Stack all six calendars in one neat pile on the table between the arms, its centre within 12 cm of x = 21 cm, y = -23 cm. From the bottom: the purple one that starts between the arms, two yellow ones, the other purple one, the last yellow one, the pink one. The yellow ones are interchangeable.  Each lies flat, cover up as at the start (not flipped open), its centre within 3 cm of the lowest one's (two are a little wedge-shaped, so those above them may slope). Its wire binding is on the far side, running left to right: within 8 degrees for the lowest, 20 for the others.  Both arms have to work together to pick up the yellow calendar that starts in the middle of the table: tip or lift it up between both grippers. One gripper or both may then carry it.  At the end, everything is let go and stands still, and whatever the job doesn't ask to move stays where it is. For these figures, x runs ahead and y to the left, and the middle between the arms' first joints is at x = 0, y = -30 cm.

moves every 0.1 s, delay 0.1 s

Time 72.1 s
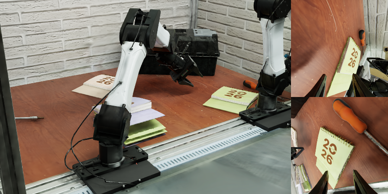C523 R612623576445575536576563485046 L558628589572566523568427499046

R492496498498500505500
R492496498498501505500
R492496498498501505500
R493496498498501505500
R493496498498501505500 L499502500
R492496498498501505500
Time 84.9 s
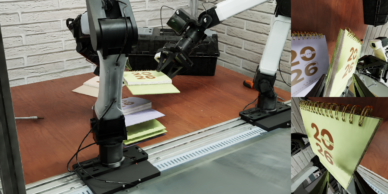C523 R513601539441568456566572522045 L488603536558566547548425546046

R439473482504498516500 L486496458500500494500
R444478484504498516500 L491500463500500493500
R452485488504499516500 L498506472500501493500
R457491491503499516500 L501511478500501492500
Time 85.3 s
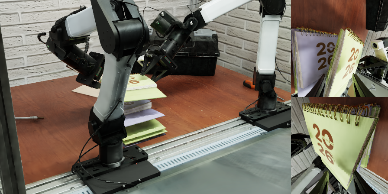C523 R501601531443567452564573525045 L476605526554567551545426550046

R465495497503501515500 L508513486500502492500
R471496500503501515500 L512512491500502492500
R474489502504501516500 L514503496502502493500
R476484501504501516500 L513495498502502494500
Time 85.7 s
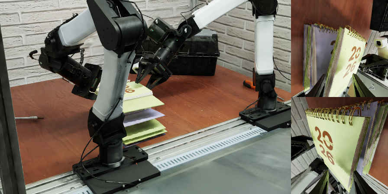C523 R498607529444567451565572526045 L475612521556567549542426553046

R475480501504501516500 L511490500503502494500
R476480501504501516500 L512489500502501494500
R476480501503501516500 L512489499502501493500
R477480501503501515500 L512489499502501493500
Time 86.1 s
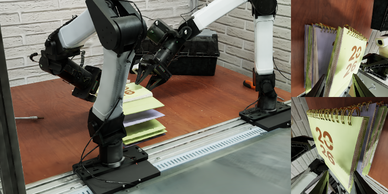C523 R498608529444567452564572526045 L475613521556567549543426552046

R477480500503501515500 L512489499501501493500
R477479500503500515500 L512488499501501493500
R477479500503500515500 L512488499501500493500
R477479500503500515500 L512488499502500493500
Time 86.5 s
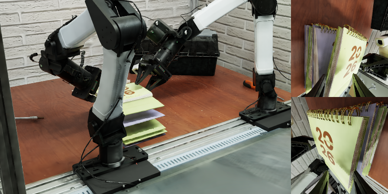C523 R498608529443567452564572525045 L474614521556567549544426551046

R477479500503500515500 L512488499502500493500
R477479500503500515500 L513488499501500493500
R478480500503500515500 L513488498501500493500
R478480500503500514500 L513488498501500493500
R480480499502500514500 L514488497501500492500
R480480499502499514500 L514488497501501492500
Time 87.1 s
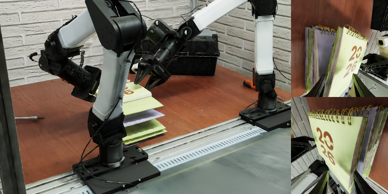C523 R497608530442567454564573526046 L474614522555567550544426551046

R481480499502499513500 L515488497500501492500
R482481498501499513500 L515488497500501492500
R482481498501499513500 L516488497500501492500
R483492500497497508500 L515495496495499489500
R484504501493495504500 L515502496491496487500
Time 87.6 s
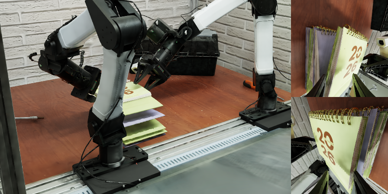C523 R496608530442567454563573526046 L474614522555567550544426551046

R486507502493495504500 L515506495491496488500
R487503503495496506500 L514506495493497490500
R489496503498498508500 L511506495495499494500
R491500503500499506500 L509507496496500496500
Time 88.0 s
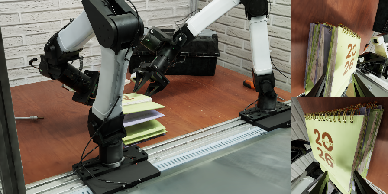C523 R496615530447568449567570523046 L474617521556568547539428557046

R495502505500499504500 L507505495496500497500
R499505507501500502500 L505502494496500498500
R504504510 L501498492496500498500
R509505512501501500500 L497497490496500499500
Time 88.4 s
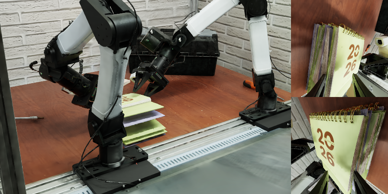C523 R496615530447567448567571523046 L474620521556568546539429558046

R513503514 L494495487496500499500
R518502515 L491492486497501500500
R521494518 L489485487
R522487517502501500500 L489481487498502501500
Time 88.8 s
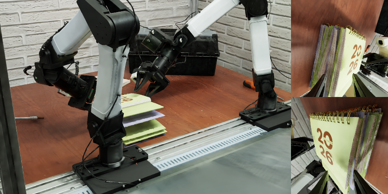C523 R498615532446566448566572523046 L471620519556568547537429559046

R519471514 L492470487498503501500
R517461511502500502500 L496461487498503501500
R512470524502505501493 L487468506499504503500
R506479539503510501493 L477478523501505505500
